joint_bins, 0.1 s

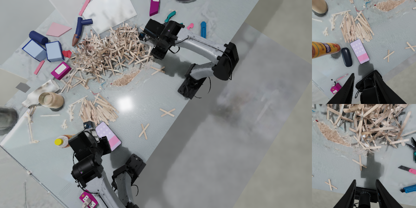R joints 5 69 61 -71 -3 -3, 222 -281 159, 19 8 -98, 15 -99 -5, 45. L joints -23 61 70 -82 5 14, 174 221 227, 24 -19 -95, -61 -79 0, 45. Camera 4 45 1093, 8 -12 -99, -81 -58 0

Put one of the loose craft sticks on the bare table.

131 128 123 131 129 129 119 114 128 123 130 127 123 118
